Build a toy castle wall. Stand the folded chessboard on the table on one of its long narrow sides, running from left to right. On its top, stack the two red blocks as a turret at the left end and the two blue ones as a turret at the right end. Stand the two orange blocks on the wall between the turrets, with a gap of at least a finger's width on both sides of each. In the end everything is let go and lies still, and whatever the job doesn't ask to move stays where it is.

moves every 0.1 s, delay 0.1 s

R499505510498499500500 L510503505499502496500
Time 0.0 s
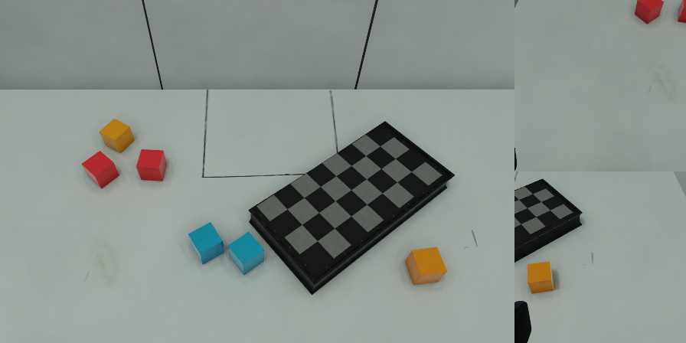C553 R586591278511553584599490493100 L420597273489565575599499515100

R498510520496498500500 L519506509498504491500
R498515531493498500500 L529510515496507485500
R497516537492497500500 L535513518493509482500
R496517539490496500500 L536513518490510482500
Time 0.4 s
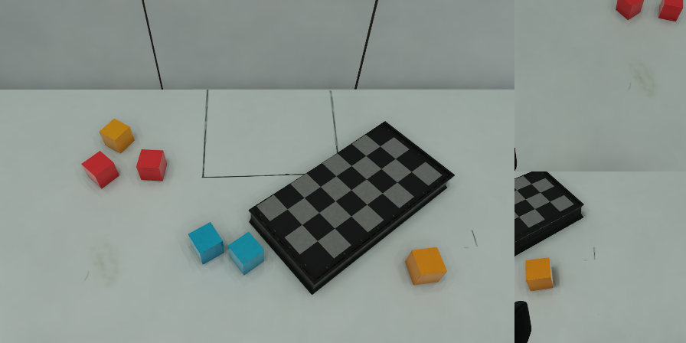C553 R586596285510560579599489495100 L427599276501568573599489509100

R496517539489495501500 L535512517489509482500
R496516538488494503500 L532511515487508485500
R497515536488493504500 L530511514486506487500
R497513535489491505500 L527511513485504490500
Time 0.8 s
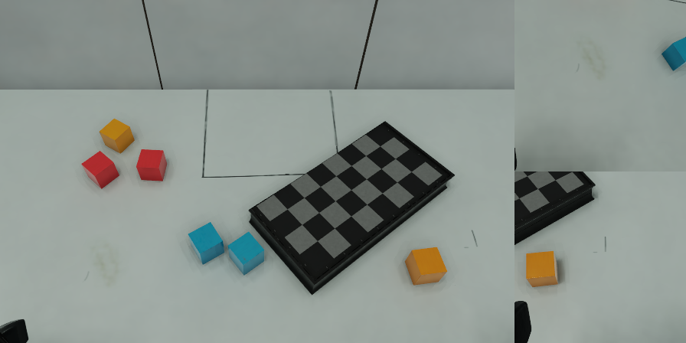C553 R584603296505573568600492502100 L437603281520576562596473503100

R497504525495492504500 L521506510490501494500
R497503526495492504500 L522504512490499496500
R498506528493491505500 L525504516490495499500
R498510533490489506500 L531506520488493500500
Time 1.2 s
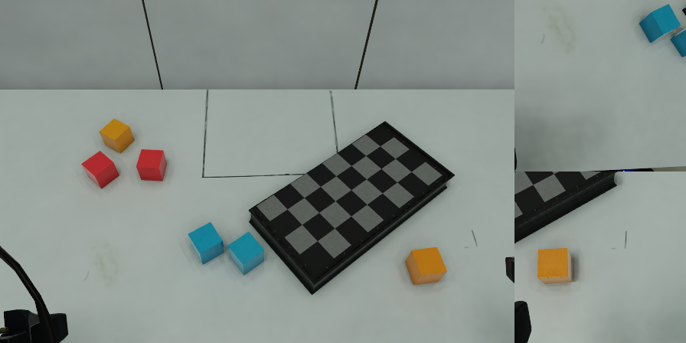C553 R583607304494580559599499512100 L445606284526583548595468504100

R498511535491487508500 L535508521488491499500
R497512535491486509500 L536509522489490499500
R495513535491485511500 L537509522491489499500
R494514535492484512500 L538509521492489498500
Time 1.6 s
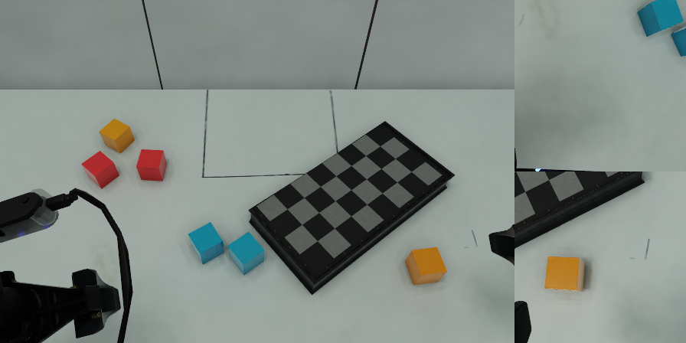C553 R582612315478586546596511525100 L456610290522590538594470518100

R494515536493483512500 L538510521493489497500
R494515537494483512500 L538510520493489497500
R494516538496484512500 L539511520493489496500
R494516538496485512500 L539512520494488496500
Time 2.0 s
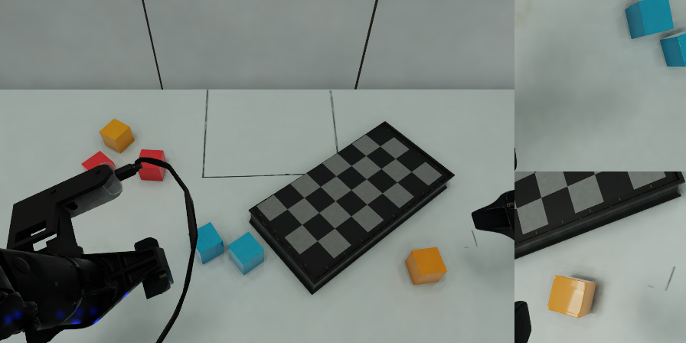C553 R581619328460585533588526539100 L468614297519593531590471533100

R494516538497486512500 L539511520495488495500
R493516538498487511500 L540511519495488494500
R492516538499488510500 L540511519495489494500
R492516538500488509500 L540511518495489493500
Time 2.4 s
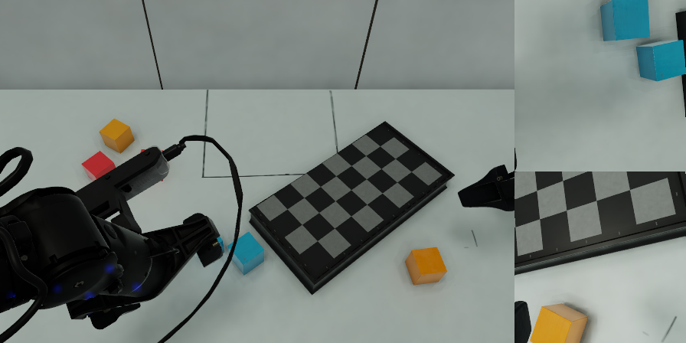C553 R581626340447581524579537549100 L480618304519594529584469545100

R492514534500490508500 L540511517495489493500
R493512530500492507500 L540512517495489493500
R493506518501495505500 L541512517495490493500
R494501508501497503500 L541512517496490493500
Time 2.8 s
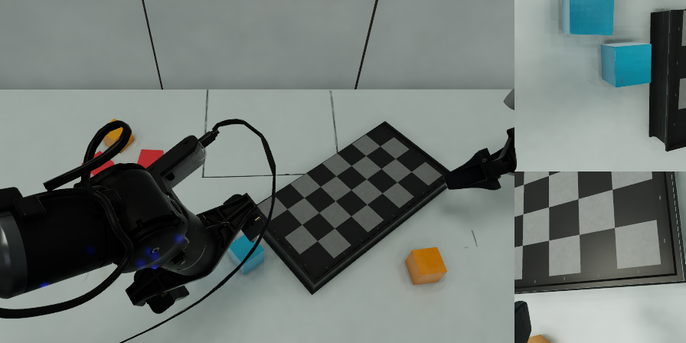C553 R579631350441578519573542554100 L492622310522594526576467556100

R495497502501498502500 L541512516496491493500
R496497502 L540512516496491492500
R496497502 L540512516497491493500
R496497501 L539511516497492493500
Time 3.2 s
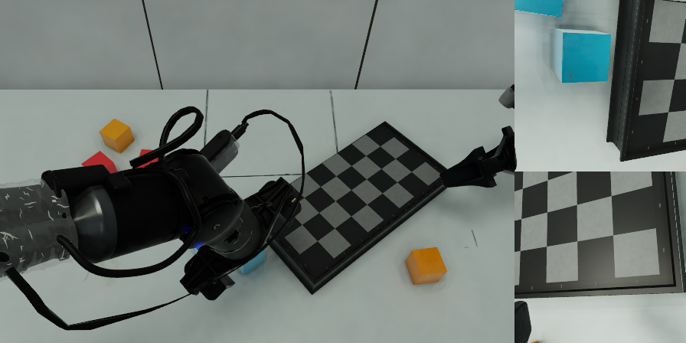C553 R579631351440578519572543554100 L504627316526593525567464564100

R497497501 L528508510498494495500
R498499500 L524507509498495495500
L523506508498496496500
L523506508498496496500
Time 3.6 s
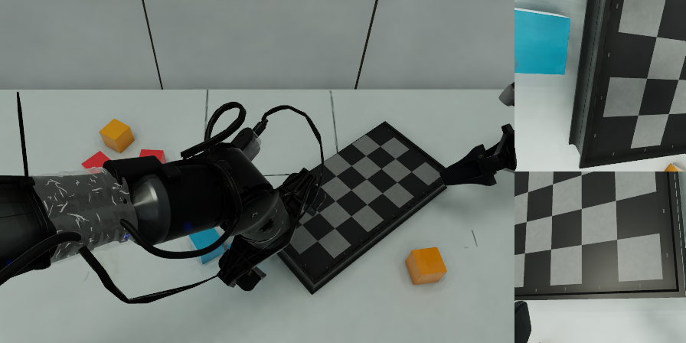C553 R578631351439577519571543555100 L512629321528592525562462569100

L521506506499497497500
L514504502499498498500
L512503501
L511502502499499498500
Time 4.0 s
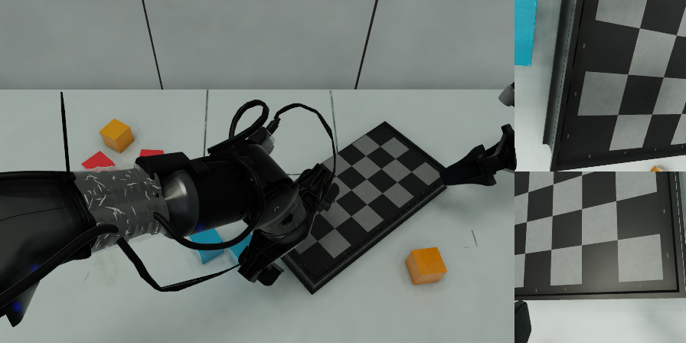C553 R578631351439577518571543555100 L516631323530592525559461571100

L511503503
L511504502499498498500
L511504502
L511503502499498498500
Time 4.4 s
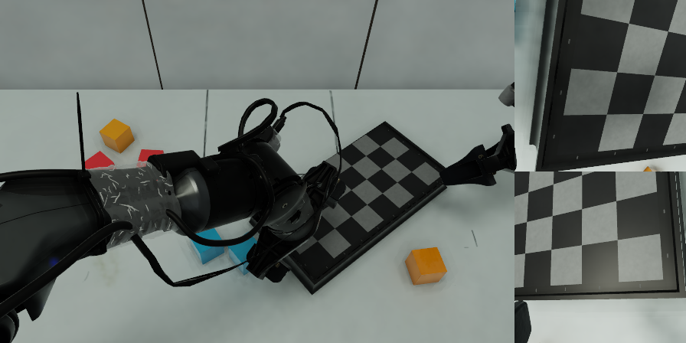C553 R578631351439577518571543555100 L519632324530592526558461571100

L510502501
L507501499
L505501498
L504501498
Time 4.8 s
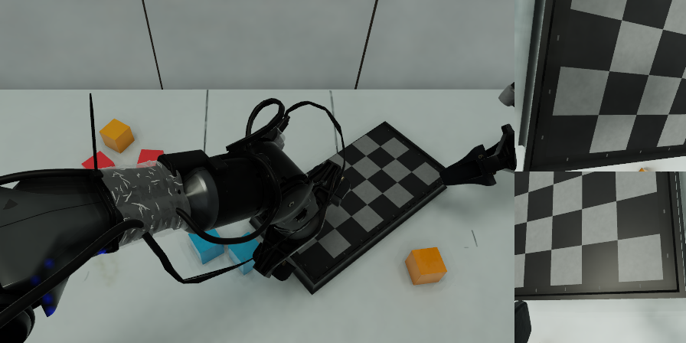C553 R578631351439577518571543555100 L520632325531592526557460572100

L504501498
L504501498
L503501498
L502500499
hold
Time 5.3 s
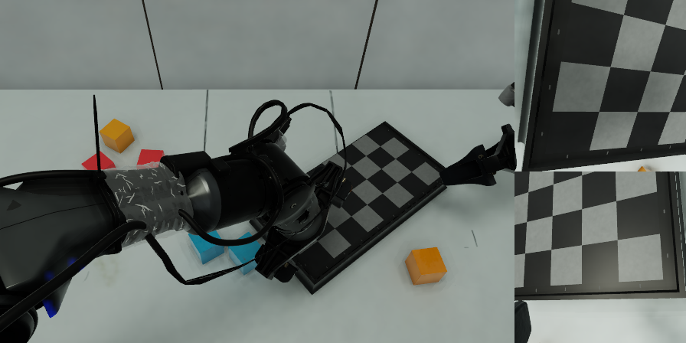C553 R578631351439577518571543555100 L521632324531592525557461572100

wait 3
R494504507 L501507498
R488509515 L502514496
R484515521 L501521495
R485518525 L498527495
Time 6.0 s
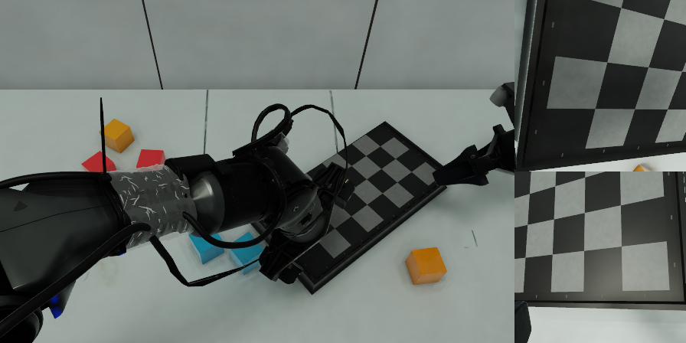C553 R574633353438577516570544557100 L523634324533591526556459572100

R492523519 L497528497
R498526512 L496527498
R499521504 L499519501
R496515499 L502513504
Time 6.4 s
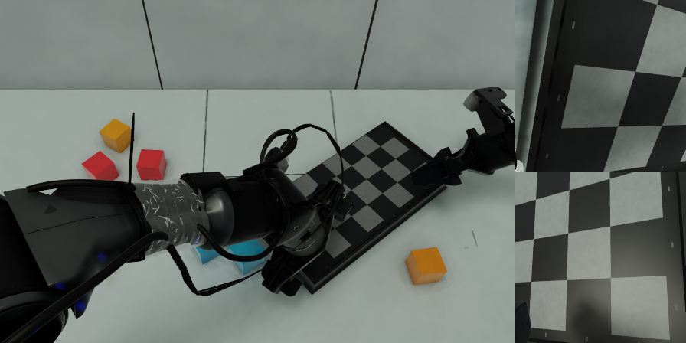C553 R571641357438577517570544556100 L523642323533591525555460573100

R488507491499498501500 L508506509502501499500
R481501485496496503500 L515499515505500495500
R476497480494494506500 L519495518507500491500
R469496472491492508500 L525492522510499488500
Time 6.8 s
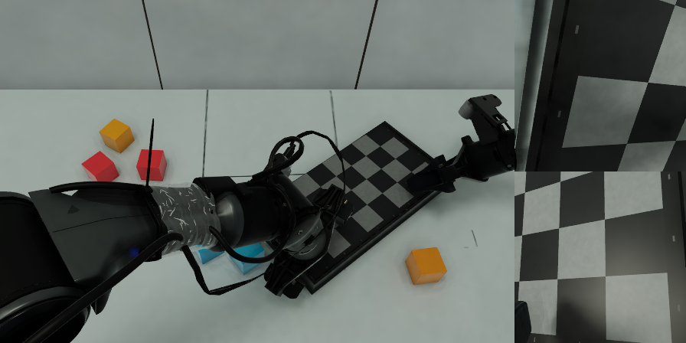C553 R570643357439577518571544556100 L524645324532592524556461574100

R469498477491492508500 L524483525511500488500
R470500482491492508500 L523474528511500489500
R469500491491492508500 L524470537513501491500
R469500500491491508500 L523467545514501492500
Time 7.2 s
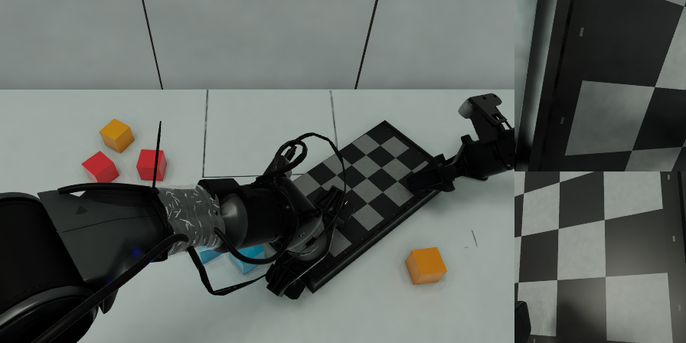C553 R570643359439577519571543556100 L525646325531592525556461573100

R469500500490491508500 L522468546515501492500
R469500497489491507500 L520469545515501492500
R478500493492493505500 L513475533511501494500
R486501492494496503500 L506482523508501497500
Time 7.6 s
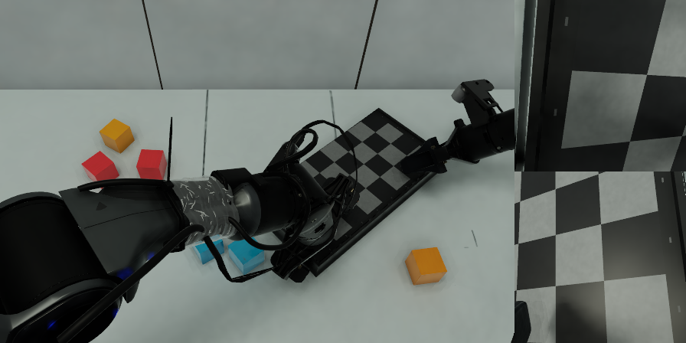C553 R570643367438576520571543556100 L526646331528592528558460571100

R496501495497497501500 L497488513505501499500
R506500502499499499500 L490493506503500501500
R508500503 L488493504
R510500505 L486492502
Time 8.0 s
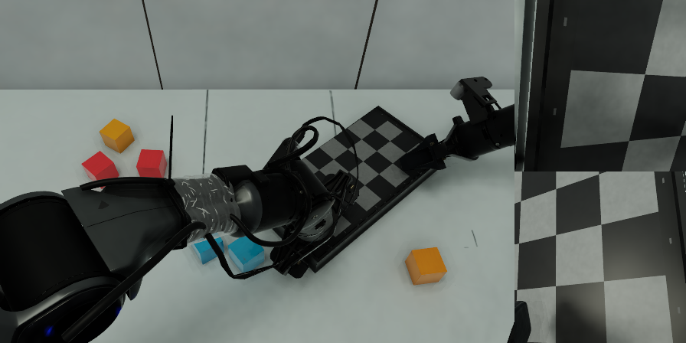C553 R570643368438576518570544557100 L525645332528591530558459570100

R511492506 L485484498
R513484506 L484476497
R508476510502501501500 L480472508503501502500
R502472514506501503500 L475473518504500504500
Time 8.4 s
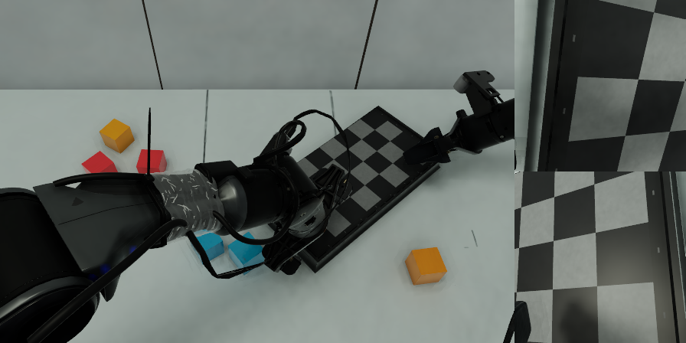C553 R571640370437576518569544557100 L522639332529590532557457570100

R494475518511501507500 L471481528505501507500
R488478520514502510500 L471485534506501508500
R491483516512501508500 L479488527506501506500
R494489514510502505500 L481491525506501506500
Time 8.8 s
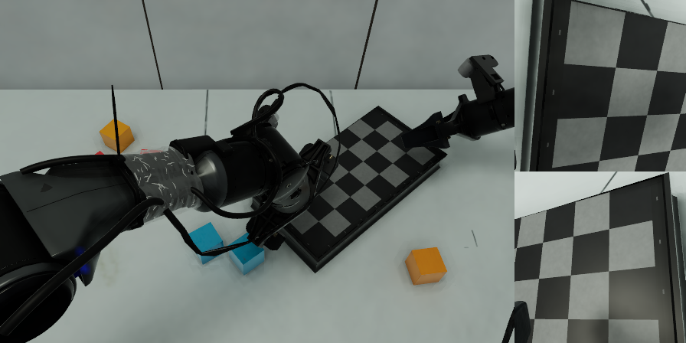C553 R568634375430567526565544562100 L515634341524590536558457568100

R496492511507502503500 L483494522505502506500
R496495510506502503500 L484495521505502506500
R496496509505501503500 L484496519504502506500
R497498506503501502500 L487498513502501505500
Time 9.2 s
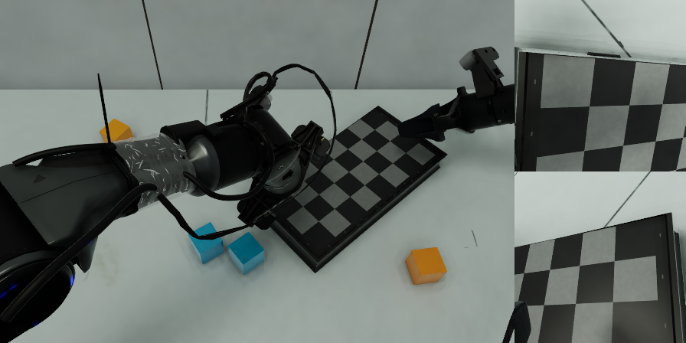C553 R566632378428562531564543564100 L513632347522589540560455566100

R499499504 L488499511502501505500
R501499503 L488499510502501504500
R501499503 L488499510502501504500
R501499503 L488499511502501504500
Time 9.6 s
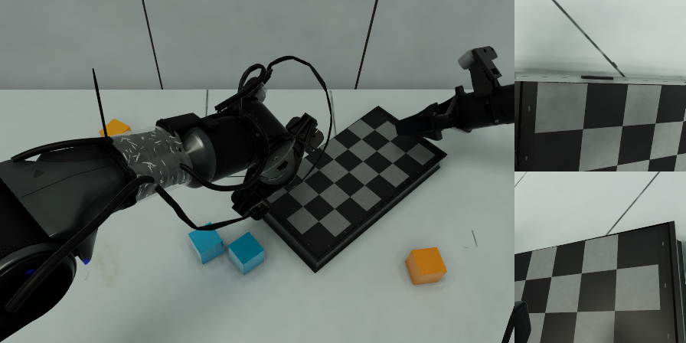C553 R566632378427561531563543564100 L511632349521589541561455565100

R501500503 L489498512502501504500
R502500502 L489498511502501504500
R502499502 L489499509501500504500
L490500506501500504500
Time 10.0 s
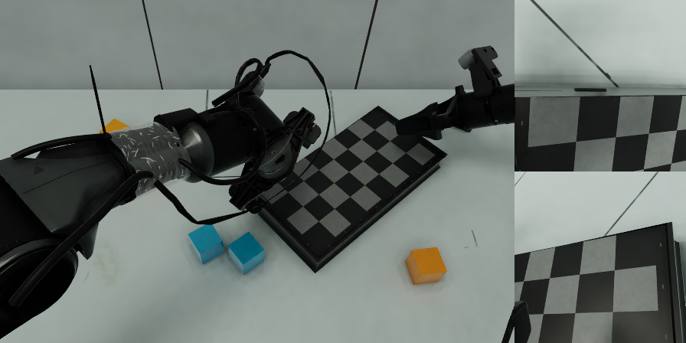C553 R566632378427561532564543564100 L510631352520588543561454565100

L491501504501501504500
L493500502500501503500
L493500502500501503500
L493501502500501503500
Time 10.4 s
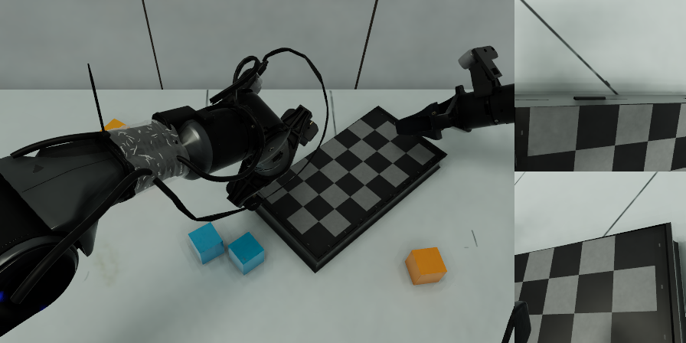C553 R566632378427561532564543564100 L509631353519588543562455564100

L494500502
L496500501
L498500501
hold
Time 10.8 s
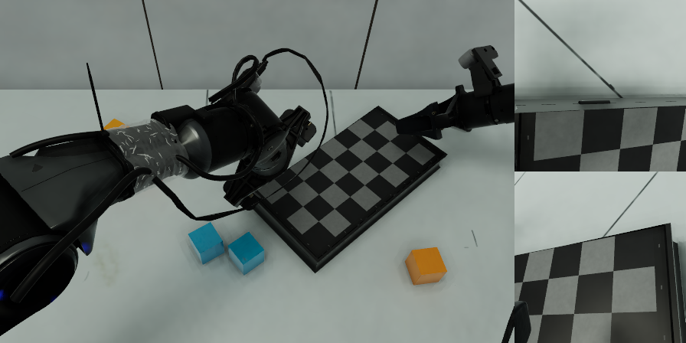C553 R566632379427561532564542564100 L508632353518589543563456564100

hold
hold
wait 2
R493502506 L498502495500498500500
R486504512500499500500 L495505491501495500500
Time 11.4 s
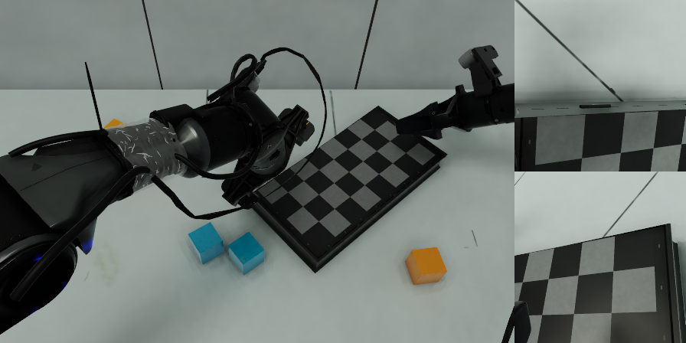C553 R566632379427561532564542564100 L507632353518589543563456564100

R479507519500498500500 L496513491500496500500
R474510522499497500500 L499516492500497499500
R478515519 L503517495
R483519514 L504521496
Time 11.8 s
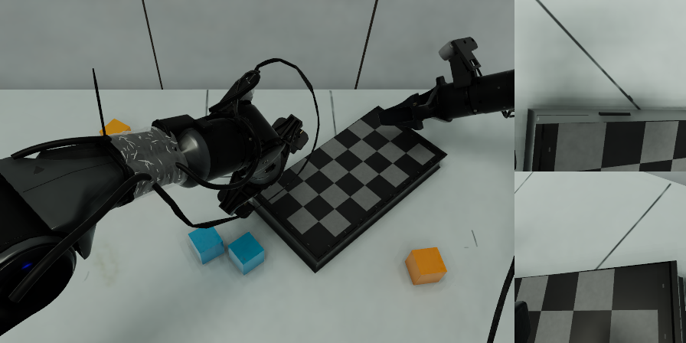C553 R558633387426560531562541567100 L505636352515589544561457566100

R491525506 L505522497
R499529502 L505522497
R499523497 L507516499
R496515494 L509511501
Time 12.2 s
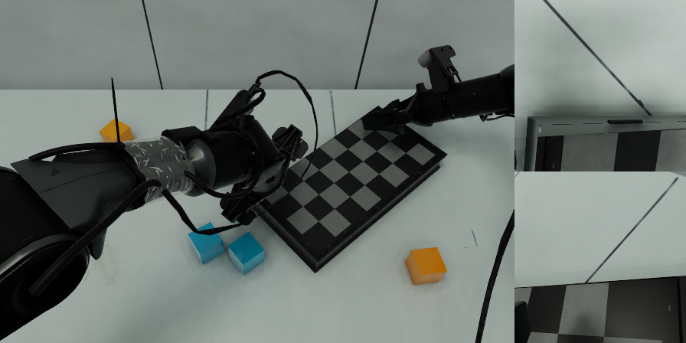C553 R555642388427561530562542566100 L506642352514589544562457566100

R490507490499498500500 L513505503501500497500
R485502488498497501500 L517500505502501496500
R488498491499497501500 L514498503502500496500
R491496493 L511499501502500497500
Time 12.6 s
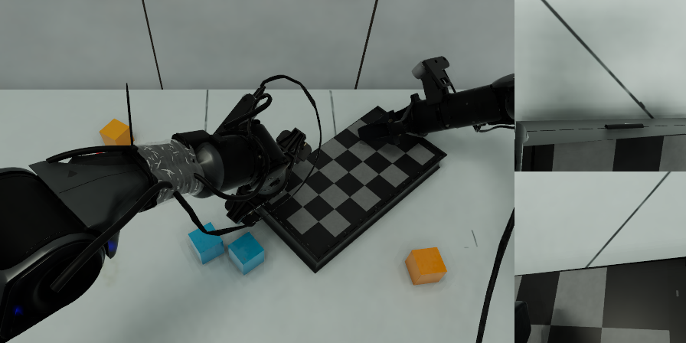C553 R554644386427562529562542566100 L507643353515589544561457566100

R491496493499497502500 L511498501502500496500
R491496493499497502500 L511498501502501496500
R491496493499497502500 L511498501501501496500
R491496493499497502500 L511498501501501496500
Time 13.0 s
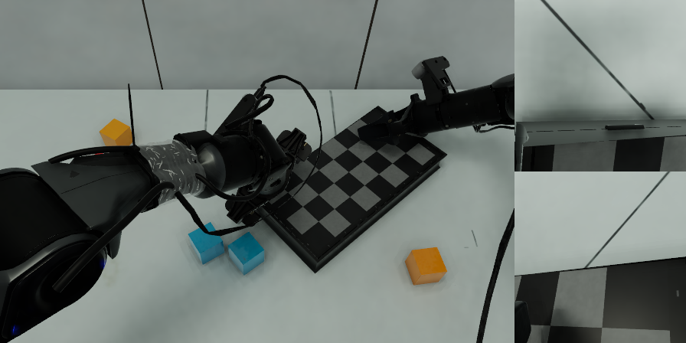C553 R554644386427562529562542566100 L507643353514589544561457566100

R492496494499497502500 L510498501502501496500
R492497494499497502500 L510498501501501496500
R480495485497493504500 L518496505504502492500
R468494475494489506500 L527494509507503489500
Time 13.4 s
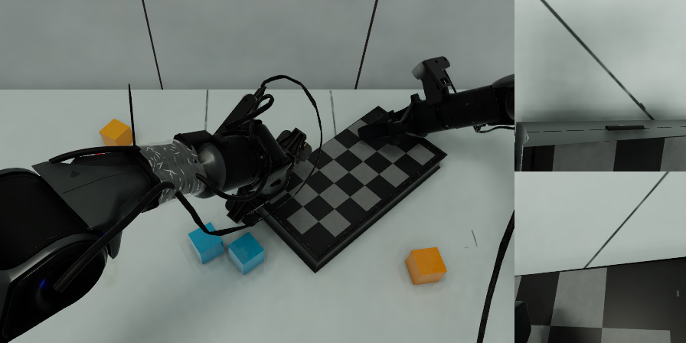C553 R554644386427562530563542566100 L507643353514589544562457566100

R467495476494489506500 L526494509507503489500
R466495479494490506500 L524485513508504489500
R464496480495491506500 L523475516509505488500
R463495482495493506500 L522466520510507488500
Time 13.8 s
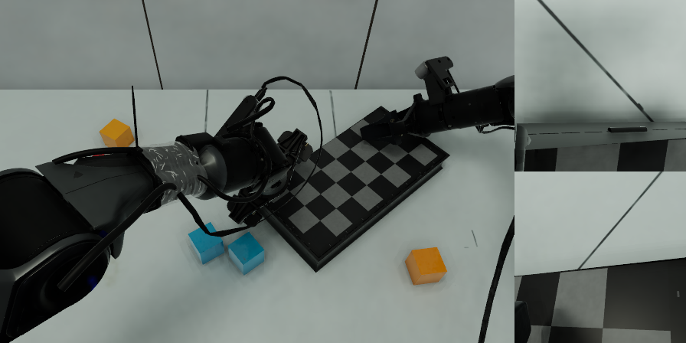C553 R555644386428562531564541565100 L508644354516588545562456565100

R462495483496493506500 L520456524510508488500
R460492487496497506500 L514456532511510490500
R458489491496500506500 L509456540512512491500
R457485494495503505500 L505458545513514492500
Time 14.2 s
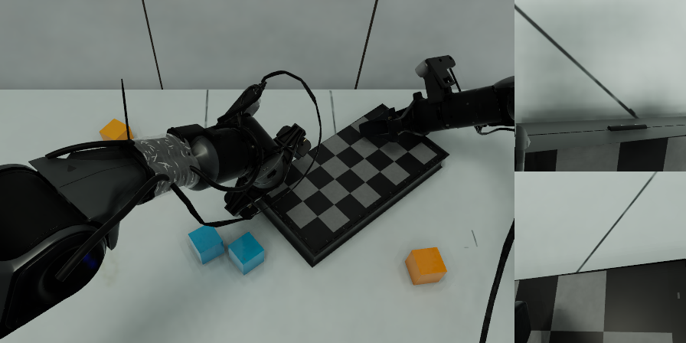C553 R555642389432563539570540559100 L506643360521588543567455559100

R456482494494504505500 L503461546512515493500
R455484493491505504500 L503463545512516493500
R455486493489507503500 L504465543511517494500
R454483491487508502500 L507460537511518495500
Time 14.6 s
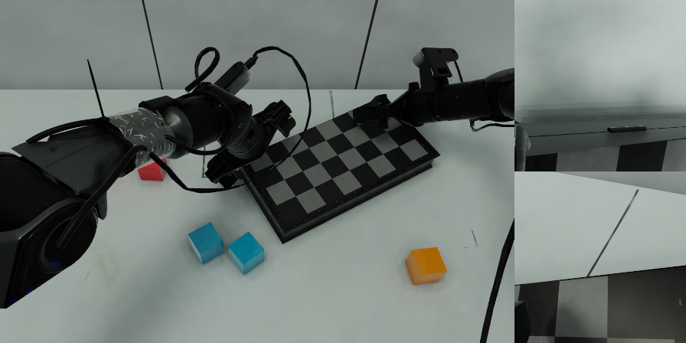C553 R553639393440565547579541546100 L500641371527587542574453548100

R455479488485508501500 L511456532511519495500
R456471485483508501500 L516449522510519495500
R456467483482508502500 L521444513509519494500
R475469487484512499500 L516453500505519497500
